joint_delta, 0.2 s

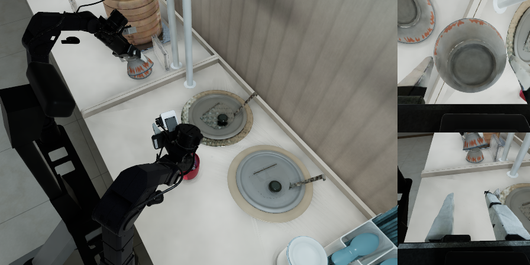R joints 24 98 -52 -29 54 -19, 325 -57 213, 17 96 -21, 98 -19 -7, 40. L joints 7 105 -88 36 -16 -26, 428 329 152, 50 -21 -84, 35 -84 41, 101. Camera 113 -559 920, 33 47 -82, 81 -59 -1

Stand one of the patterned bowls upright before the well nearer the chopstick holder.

R509518504468506514499 L473444567426457452484
